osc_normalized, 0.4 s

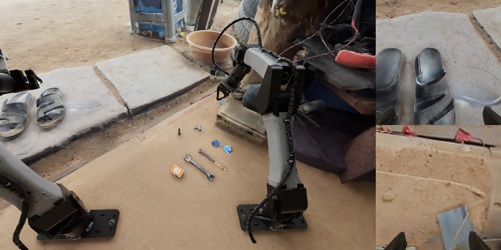R 525 -216 53, 16 25 -95, 73 -68 -6, 65. L 423 565 173, 78 20 -59, 30 -95 8, 93. Camera -93 8 541, 65 -7 -75, -4 -100 5

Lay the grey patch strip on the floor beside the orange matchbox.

[0.033, -0.091, -0.086, -0.014, -0.006, 0.003, -0.51, 0.000, 0.000, 0.000, 0.000, 0.000, 0.000, -1.00]
